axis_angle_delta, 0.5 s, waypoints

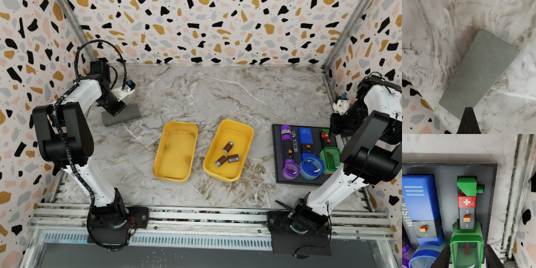R 294 -466 108, 0 -1 -100, -6 -100 1, 40. L 411 380 91, 32 11 -94, -60 -75 -29, 0. Camera -136 0 842, 50 3 -87, 3 -100 -2

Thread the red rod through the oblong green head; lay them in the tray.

right position: 0.1 0.1 0.2; rotation: 1.00 -0.02 0.01 0.3; gripper: 4.1
left position: 0.0 0.0 0.0
